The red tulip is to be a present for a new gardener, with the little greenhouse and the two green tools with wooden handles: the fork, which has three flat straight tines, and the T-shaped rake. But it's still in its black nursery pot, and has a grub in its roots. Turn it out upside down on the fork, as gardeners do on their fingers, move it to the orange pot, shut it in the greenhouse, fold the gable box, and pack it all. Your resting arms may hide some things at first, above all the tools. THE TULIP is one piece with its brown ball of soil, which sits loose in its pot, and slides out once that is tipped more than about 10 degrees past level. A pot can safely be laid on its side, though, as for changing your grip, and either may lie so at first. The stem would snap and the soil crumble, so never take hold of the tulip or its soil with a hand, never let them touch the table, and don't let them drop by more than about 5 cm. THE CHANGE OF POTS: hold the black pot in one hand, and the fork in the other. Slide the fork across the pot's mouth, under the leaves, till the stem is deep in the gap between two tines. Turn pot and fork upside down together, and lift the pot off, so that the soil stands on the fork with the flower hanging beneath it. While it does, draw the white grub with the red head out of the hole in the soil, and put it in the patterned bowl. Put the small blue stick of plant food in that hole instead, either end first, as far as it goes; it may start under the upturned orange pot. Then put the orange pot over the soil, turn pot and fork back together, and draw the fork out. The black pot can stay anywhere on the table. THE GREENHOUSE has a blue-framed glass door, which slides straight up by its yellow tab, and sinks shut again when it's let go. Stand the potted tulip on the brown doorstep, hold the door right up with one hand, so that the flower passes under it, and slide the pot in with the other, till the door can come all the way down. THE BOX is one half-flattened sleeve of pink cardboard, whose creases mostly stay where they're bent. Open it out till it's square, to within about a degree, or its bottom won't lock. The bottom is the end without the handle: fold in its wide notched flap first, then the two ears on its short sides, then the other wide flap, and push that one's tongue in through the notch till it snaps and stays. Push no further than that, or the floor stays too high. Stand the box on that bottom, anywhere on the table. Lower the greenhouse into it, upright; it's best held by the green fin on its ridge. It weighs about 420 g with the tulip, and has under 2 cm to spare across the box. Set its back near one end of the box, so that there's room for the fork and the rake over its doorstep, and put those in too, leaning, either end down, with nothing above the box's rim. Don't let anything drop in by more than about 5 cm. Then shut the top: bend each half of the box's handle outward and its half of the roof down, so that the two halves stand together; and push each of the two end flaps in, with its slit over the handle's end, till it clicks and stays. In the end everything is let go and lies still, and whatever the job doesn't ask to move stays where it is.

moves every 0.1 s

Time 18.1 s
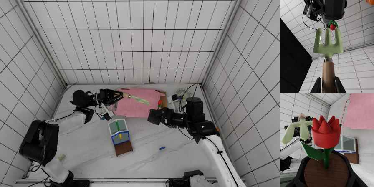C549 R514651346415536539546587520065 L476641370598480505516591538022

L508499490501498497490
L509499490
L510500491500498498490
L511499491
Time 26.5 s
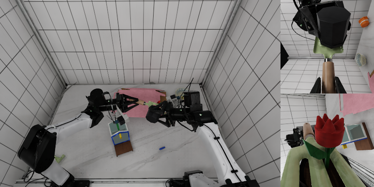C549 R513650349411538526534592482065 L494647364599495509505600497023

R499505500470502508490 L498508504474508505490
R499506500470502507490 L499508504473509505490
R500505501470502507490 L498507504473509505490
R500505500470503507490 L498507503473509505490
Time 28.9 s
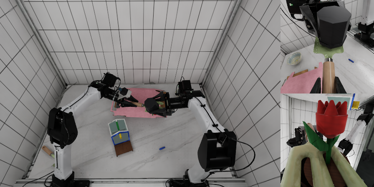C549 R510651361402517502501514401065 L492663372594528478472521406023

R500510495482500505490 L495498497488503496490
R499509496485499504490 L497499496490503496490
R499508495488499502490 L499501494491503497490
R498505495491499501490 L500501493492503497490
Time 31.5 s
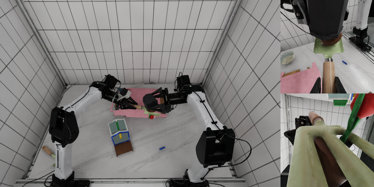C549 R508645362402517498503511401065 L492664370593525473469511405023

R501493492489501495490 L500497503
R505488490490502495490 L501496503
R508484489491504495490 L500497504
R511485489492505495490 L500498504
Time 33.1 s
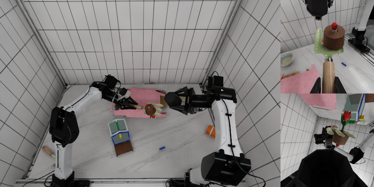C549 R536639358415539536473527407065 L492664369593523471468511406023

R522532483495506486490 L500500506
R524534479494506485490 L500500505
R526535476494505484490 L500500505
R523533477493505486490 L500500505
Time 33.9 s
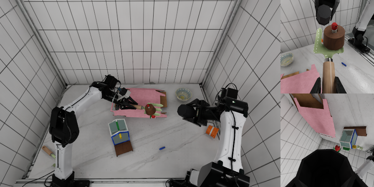C549 R554653350438562548471538412065 L492664369593523471468511406023

R522536465489502484490 L501500504
R521535465489502486490 L501500504
R520537464487501485490 L500500505
R520540463486500485490 L500500505
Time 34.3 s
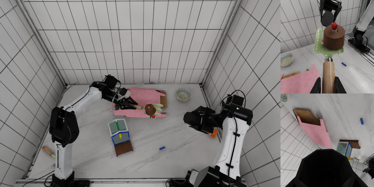C549 R562660344452573548473540412065 L492664369593523471468511406023

R517539465486500486490 L500500505
R514543468485499487490 L500500505
R512547471484497488490 L500500505
R512549474484497488490 L500500505
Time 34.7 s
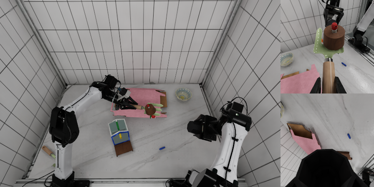C549 R567671338463583541479535409065 L492664369593523471468511406023

R512552475483496489490 L501500505
R510552476483495489490 L501500505
R508553475482495489490 L501500504
R505539478485496491490 L500500505
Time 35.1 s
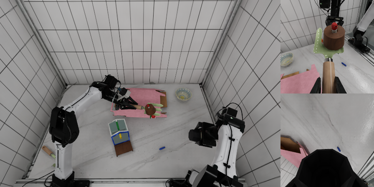C549 R570684334471591529485526405065 L492664369593523471468511406023

R505539476485495491490 L500500505
R506541474484495491490 L500500505
R506549468482495490490 L500500505
R503538472484496493490 L500500505
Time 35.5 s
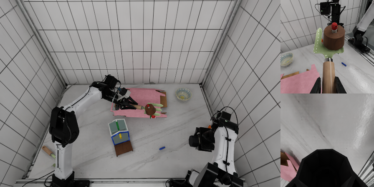C549 R572695330478596520490519402065 L492664369593523471468511406023

R505537470484496492490 L500500505
R505538469483495491490 L501500504
R505545463480494491490 L501500504
R503546462480494491490 L501500504
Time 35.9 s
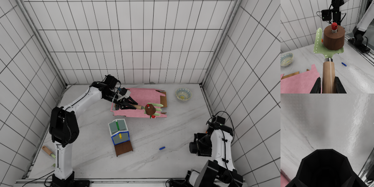C549 R574705325486599510495509401065 L492664369593523471468511406023

R504542465483495492490 L500500505
R503534470486496493490 L500500504
R502530475488497495490 L500500504
R500527479490497497490 L501500504
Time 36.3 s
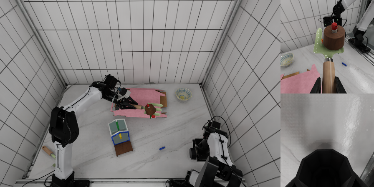C549 R576714321492600503498503400065 L492663369593523472468511406023

R498524479490498499490 L501500504
R497520480491498500490 L501500504
R497517481491498500490 L500500504
R500509485493499499490 L500500504
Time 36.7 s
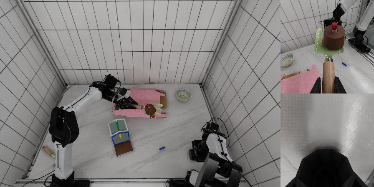C549 R577719322494600504499504400065 L492663369593523472468511406022

R502503489495500498490 L500500503
R501501487495501498490 L501500503
R500501485494500499490 L501500503
R498502484493500499490 L500500503
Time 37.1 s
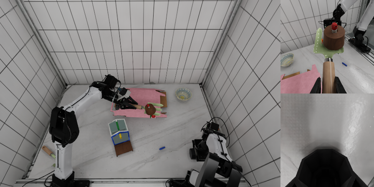C549 R577718323495600506499506400065 L492663369593523472468512406022

R498502483492500500490 L500501503
R497503483492500500490 L500500503
R498503483492501500490 L500501503
R497503483492500500490 L500500503
R498503482492500500490 L500501503
R497503482492501500490 L501501503
R497503482492500500490 L501501503
R497503482492500500490 L500501503
R498503482492501500490 L500501503
R497503482492501500490 L500501503
R497503482492500500523 L500501502
R497503482492500500523 L500501503
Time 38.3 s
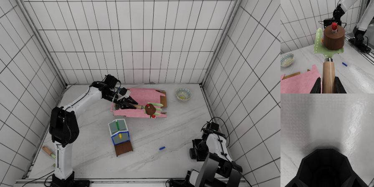C549 R578718323495600506499506400076 L492663370593523472469512406022

R497503482492501500521 L500501503
R497503482492500500500 L500501502
R497503482492500500500 L500501502
R498503482492501500500 L501501502
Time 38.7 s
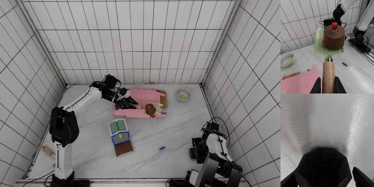C549 R578718324495600506499506400086 L492663370593523472469512406022

R498496482492501500500 L500501503
R498490482492500500500 L500501503
R497476482492499500500 L500501503
R495467480492498500500 L500501502
R493476477490498501500 L500501502
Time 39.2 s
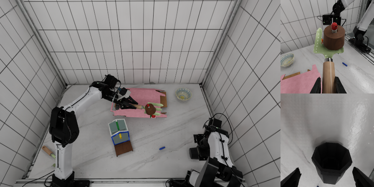C549 R579710326498599511499511401086 L492663370593523472469512406022

R492490473488499502500 L500501502
R491503471486499503500 L500501502
R492506472487499502500 L500501502
R493505476488499502500 L500501503
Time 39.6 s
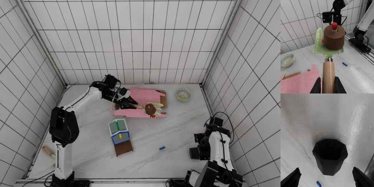C549 R578708325497599510499510400086 L492663370593523472469512406022

R494505477489499501500 L500501502
R494505477489499501500 L500501502
R494505478489499501500 L500501502
R494505478489499501500
R494505478489499501500
R495505478490499501500
R495505478490499501500
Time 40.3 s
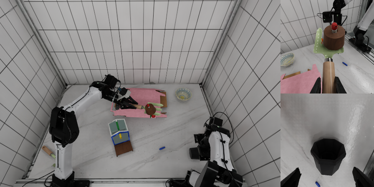C549 R578708324497600508500508400086 L492663370593524472469512406022

R495505480491499502500
R495505481491500502500
R495505482491500502500
R495505482492500502500
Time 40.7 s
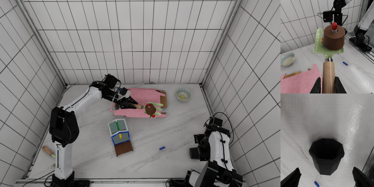C549 R578708324497600507500507400087 L492663370593524473469512406022

R495505483492500501500
R495504483492500501500
R495504483492500501500
R495504483492500502500
R495504483492500502500
R495504483492500502500
R495504483492500502500
R495504484492500501500
R496504485493500501500
R497504489495500501500
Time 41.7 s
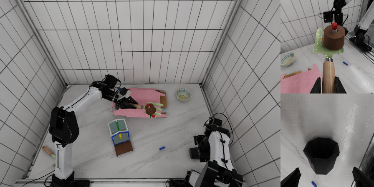C549 R578708322497600503500503400087 L492664370593524473469512406022

R497504491496500501500
R497504492496500501500
R498504492496500501500
R498504492497500501500
R498503492497500501500
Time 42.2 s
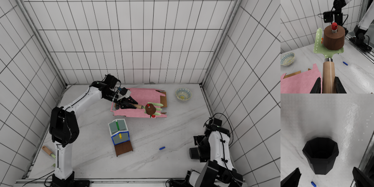C549 R578708321497600503500503400087 L492664370593524473469512406022

R497503492497500501500
R497503493497500501500
R497503493497500501500
R498503493497500501500
R498503493497500501500
R497503493497500501500
R493492495499495499489
R489482497502490498489
R484474501505484496480
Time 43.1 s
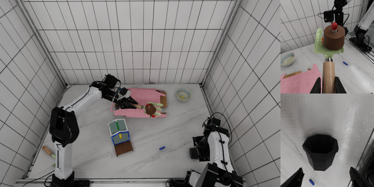C549 R575706321497600504506504400073 L492664370593524473469512406022

R483471505508481494486
R481474506508479494479
R481477505508478494486
R482476505508478493479
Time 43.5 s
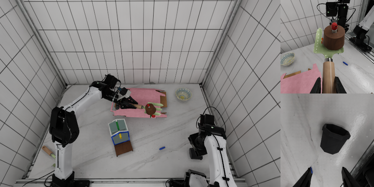C549 R569697325501599515529514405046 L492664370593524473469512406022

R483475507509478493486
R483475508510478492486
R484475509510478492493
R484475509510478492495
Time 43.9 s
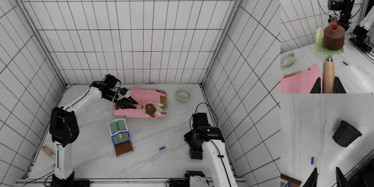C549 R562690327502597525553520418029 L492664370593524473469512406022

R484474510511479492500
R484474511511478492500
R484474511511478492500
R484474512512478492500
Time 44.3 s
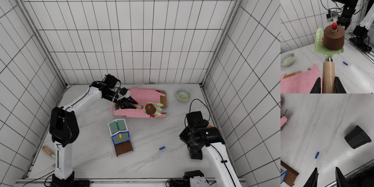C549 R556682330501593536572525435028 L492664370593524473469512406022

R484473512512478492500
R483473513513478492500
R483472515514478492500
R482471516515478493500
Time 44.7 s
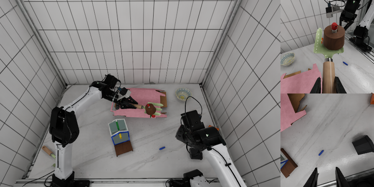C549 R550675332498589545587524457028 L492664370593524473469512406022

R482469517516477493500
R481468518516477493500
R479467518516477493500
R478467518516476493500
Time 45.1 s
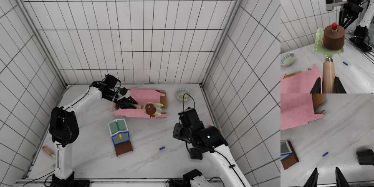C549 R544668335491584554596521482028 L492664370593524473469512406022

R478468519516476494500
R478469519516476494500
R476468518516475494500
R473466517516474495500
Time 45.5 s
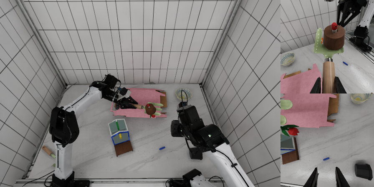C549 R539661339485579560599514506028 L492664370593524473469512406022

R471466517516473496500
R471466516516473496500
R470466516516473496500
R469466515516472496500
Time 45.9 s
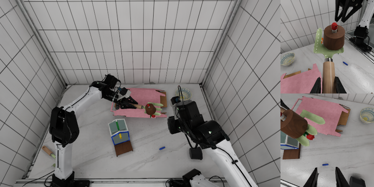C549 R533653343477574563595505530028 L492664370593524473469512406022

R468466515516472497500
R468467514515471497500
R467467514515471497500
R468467514515471497500
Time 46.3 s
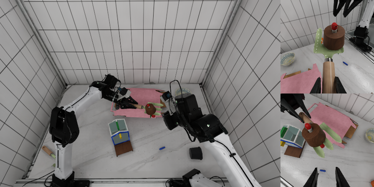C549 R526647347465570562585495553028 L492664370593524473469512406022

R468467513516471497500
R469471513515473498500
R470472513514474499500
R472481515512480500500
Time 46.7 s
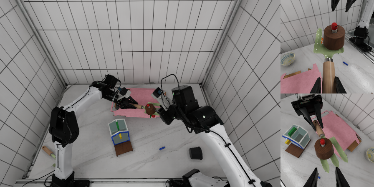C549 R518642351455567558569485571028 L492664370593524473469512406022

R475488515510485502500
R479493513508490503500
R482494511507493504500
R484497510505495504500
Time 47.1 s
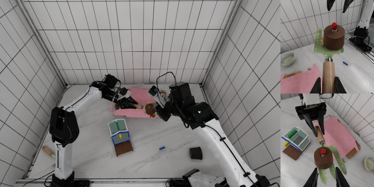C549 R515642354451565558563481575028 L492664370593524473469512406022

R485499508503496504500
R488494505504496504500
R491489502505497504500
R493488501505497504500
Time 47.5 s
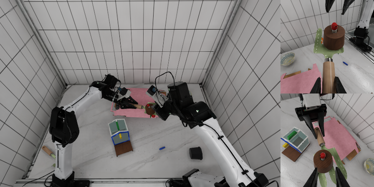C549 R513642355451565558563480575028 L492664370593524473469512406022

R493489501505497504500
R493489501505497504500
R493489501505498504500
R493489501504498505500
R494489501504498505500
R494489501504498504500
R494489501504498504500
R494489501504498504500
R494489501504498504500
R494489501504498504500
R494489501504498504500
R494489501504498504500
R495490501504498504500
R495491500503498504500
R497494499502498503500
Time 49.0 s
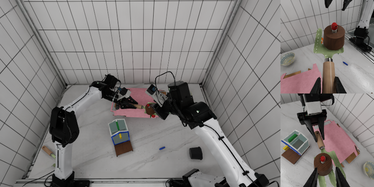C549 R512640356449562560562479575028 L492664370593524473469512406022

R498497499
R498499500
hold
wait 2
R499503501
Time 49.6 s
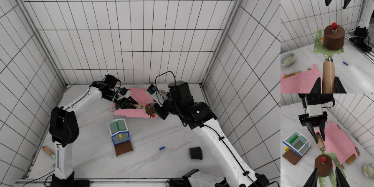C549 R512639356447560560562479576028 L492664370593524473469512406022

R498506501
R497510503500501500500
R496513505
R494515507
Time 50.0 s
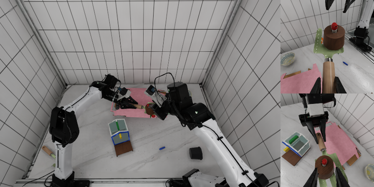C549 R511641356446560559561479576028 L492664370593524473469512406022

R493516508499501500500
R493516509
R493516510499502501500
R493516510
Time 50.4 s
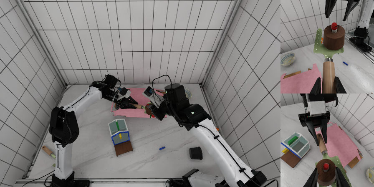C549 R509644358445559559560479577028 L492664370593524473469512406022

R494515510499503500500
R495511508499503500500
R496511508499503500500
R497513508498503500500
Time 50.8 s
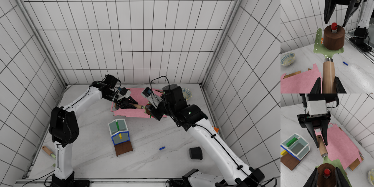C549 R507646359445558560560479577028 L492664370593524473469512406022

R498513508497503499500
R498512507497503499500
R499511506498503499500
R500506503
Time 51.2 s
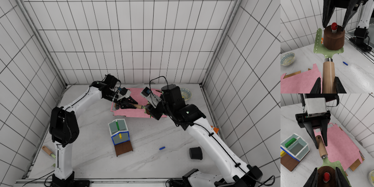C549 R506647360445558559560479577028 L492664370593524473469512406022

R500503501499502500500
R501504501
R501504501
R501504501
R501504501
R501504501
R501504501
R501504501
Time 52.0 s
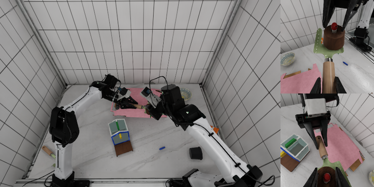C549 R506647360445558560561479577028 L492664370593524473469512406022

R501504501
R501503501
R501502501
hold
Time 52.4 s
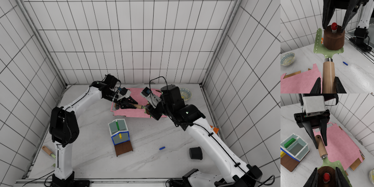C549 R506648360446559560562480576028 L492664370593524473469512406022

hold
R500501501500500499495
R500501501500500499495
R500501500500500500494
R500501500499500500494
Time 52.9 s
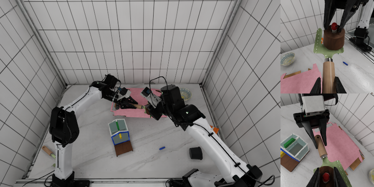C549 R506648360446559560562479576021 L492664370593524473469512406022

R499501500499500500494
R500501500500500500494
R500501500500500499494
R500500500500500499494
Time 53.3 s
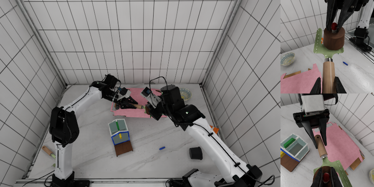C549 R506648360446559560562480576012 L492664370593524473469512406022

R499500500500499500495
R500500500500499500495
R500500500500499500495
R500500500500499500495
